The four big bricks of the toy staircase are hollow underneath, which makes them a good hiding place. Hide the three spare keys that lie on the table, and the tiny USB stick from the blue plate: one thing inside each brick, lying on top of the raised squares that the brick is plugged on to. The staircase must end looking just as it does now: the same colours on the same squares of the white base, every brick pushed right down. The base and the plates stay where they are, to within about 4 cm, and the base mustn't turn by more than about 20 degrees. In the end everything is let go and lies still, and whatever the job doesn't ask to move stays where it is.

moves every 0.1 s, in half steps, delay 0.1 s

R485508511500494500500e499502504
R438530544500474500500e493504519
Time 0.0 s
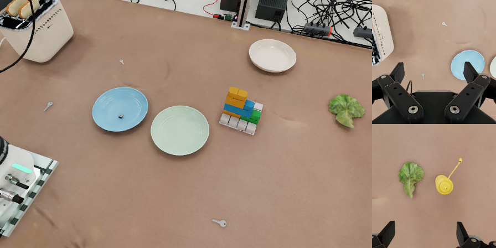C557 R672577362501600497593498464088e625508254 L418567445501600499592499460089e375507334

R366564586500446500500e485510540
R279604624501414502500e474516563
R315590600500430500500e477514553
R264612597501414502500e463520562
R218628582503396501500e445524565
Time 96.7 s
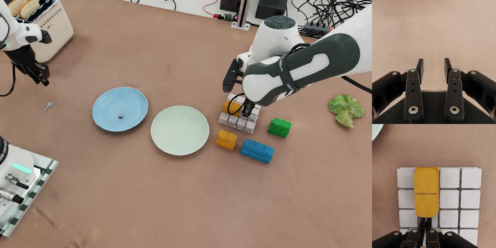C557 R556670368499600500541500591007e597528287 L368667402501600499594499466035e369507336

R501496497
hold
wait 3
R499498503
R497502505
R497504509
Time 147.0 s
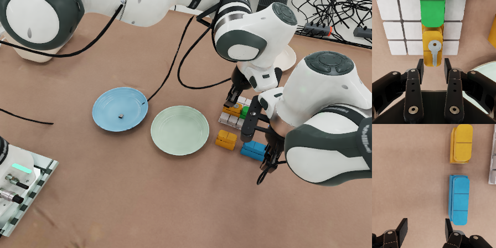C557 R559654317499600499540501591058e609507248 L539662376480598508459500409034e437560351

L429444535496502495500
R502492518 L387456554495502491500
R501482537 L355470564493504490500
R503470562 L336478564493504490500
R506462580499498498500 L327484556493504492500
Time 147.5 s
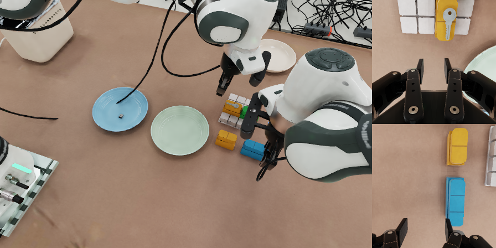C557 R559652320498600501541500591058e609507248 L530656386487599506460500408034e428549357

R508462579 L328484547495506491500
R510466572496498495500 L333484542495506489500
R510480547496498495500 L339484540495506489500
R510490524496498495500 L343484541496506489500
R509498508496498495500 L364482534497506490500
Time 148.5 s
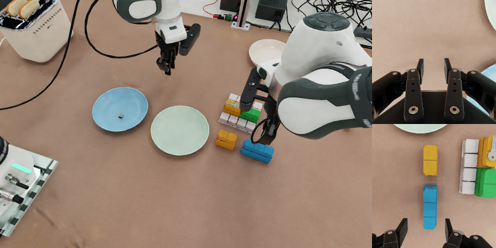C557 R559646334499600500540501592058e608508253 L488656408499600499461499408034e398526362

R504498499 L492484480502506499500
L489486485
L488486487
L489488493
L493492498
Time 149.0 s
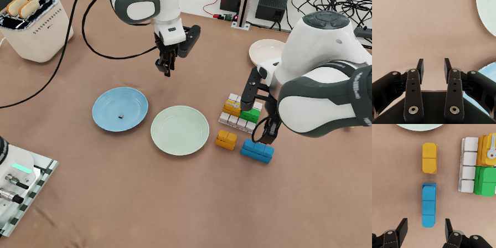C557 R560646334500600499540501592058e608508253 L487655405500600500459500409034e397524361

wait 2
L504506501
L504506501
L506504500
L506504500
L506504500
L506504500
L504504501
L504504501
L504504501
L504504501
L504504501
L504504501
L504502501
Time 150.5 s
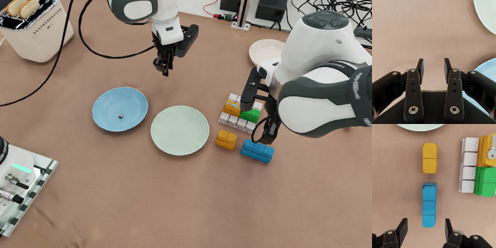C557 R560646334500600499539501592058e608508253 L486654404500600500458500409034e396523359

L505500503
L505500503
L503498503
hold
R498522501
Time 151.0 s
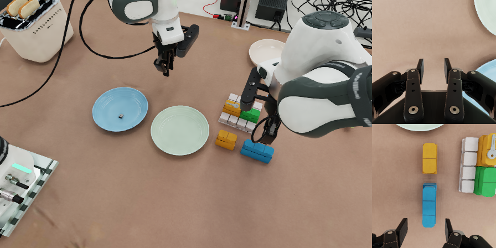C557 R560646334500600499540501592058e608508253 L486654405500600500459500409034e396523360

R497544503
R495572506
R491594511
R490584514
R490584514
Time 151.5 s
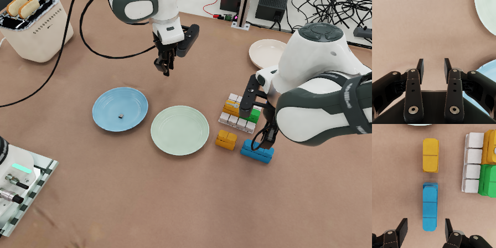C557 R560654333500600499540501592058e606510257 L487654405500600500459500409034e396523360

R492576515
R493562517
R495558516
R495552518
R497548518
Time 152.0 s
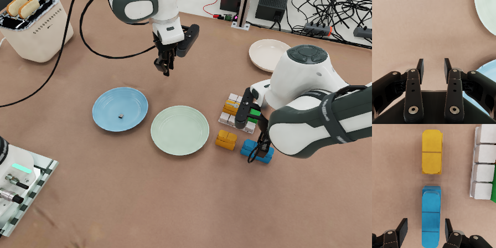C557 R560663332500600498540501592058e603513265 L487654405500600500459500409034e396523360

R498544520
R498538520
R500534519
R500534519
R499534517
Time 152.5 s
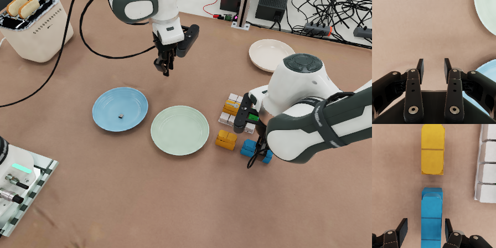C557 R560668332500600498540502592058e601514268 L486654405500600500459500409034e396523360

R501534516
R499530517
R499524517
R499520517
R500518519
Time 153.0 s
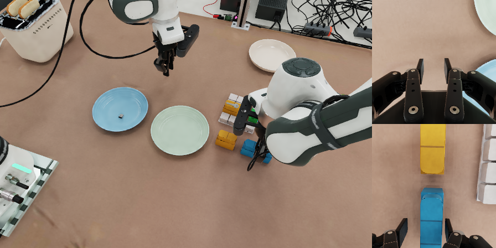C557 R560670331500600498540502592058e600515270 L486654405500600500459500409034e396523360

R500516519
R500516519
R498516515
R495514512
R494508506
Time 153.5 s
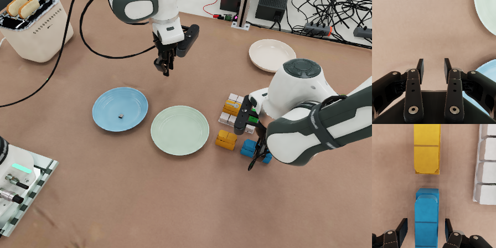C557 R560672333500600499540501592058e600516271 L486654405500600500459500409034e396523360

R495502504
R496498499
R497496499
R501496497
R501496497
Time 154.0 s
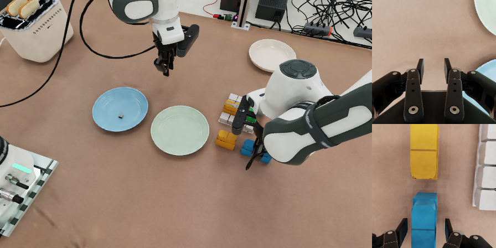C557 R559673334500600499540501592058e599517273 L486654405500600500459500409034e396523360

R503496497
R503496497
R501496497
R501496497
R501496497
R501496497
R501496497
R501496497
R501496497
R501496497
R501496497
R501496497500502500460
R503496495500502500460
R503498495500502500460
R503500495500500500460
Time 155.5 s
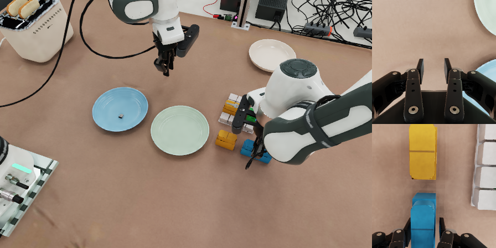C557 R559672334500600500540500592037e599517272 L486654405500600500459500409034e396523360

R503500495500500500468
R503500495500500500468
R501500497500500500468
hold
hold
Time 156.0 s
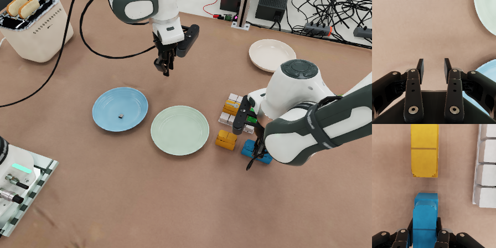C557 R560672333500600499540501591032e599517271 L486654405500600500459500409034e396523360

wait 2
R499478503
R501456502
R498426520
R498402534
R494406567
R489418598
